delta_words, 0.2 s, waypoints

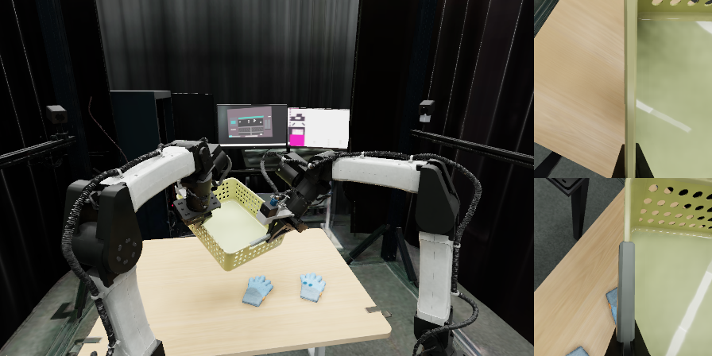R 7 370 655, -62 78 -14, -62 -37 69, 4. L -190 350 694, -20 88 44, 78 -13 61, 4. Camera 614, 0 30 95, 100 0 0

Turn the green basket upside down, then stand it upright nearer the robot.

R left 13 down 20 near 14 tipnear 10 cw 1 tipright 4 close 4 L left 12 down 51 near 20 tipnear 9 ccw 1 tipright 4 close 4
